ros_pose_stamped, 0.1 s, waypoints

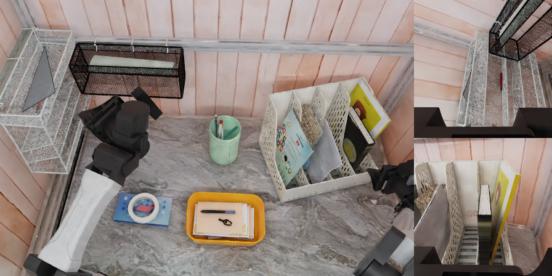R 378 -467 171, 94 27 -22, 28 -96 -2, 47. L 340 342 430, 75 64 -19, 7 -36 -93, 29. Camera -192 26 1134, 57 2 -82, 4 -100 0
right_pose: {position: {x: 0.3780, y: -0.4673, z: 0.1708}, orientation: {x: -0.773, y: -0.101, z: -0.619, w: 0.096}}
right_gripper: {position: 0.0467}
left_pose: {position: {x: 0.3404, y: 0.3418, z: 0.4305}, orientation: {x: -0.742, y: 0.207, z: -0.357, w: 0.528}}
left_gripper: {position: 0.0287}

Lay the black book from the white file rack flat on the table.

right_pose: {position: {x: 0.3798, y: -0.4632, z: 0.1708}, orientation: {x: -0.770, y: -0.101, z: -0.622, w: 0.103}}
right_gripper: {position: 0.0351}
left_pose: {position: {x: 0.3404, y: 0.3418, z: 0.4305}, orientation: {x: -0.740, y: 0.206, z: -0.357, w: 0.531}}
left_gripper: {position: 0.0292}
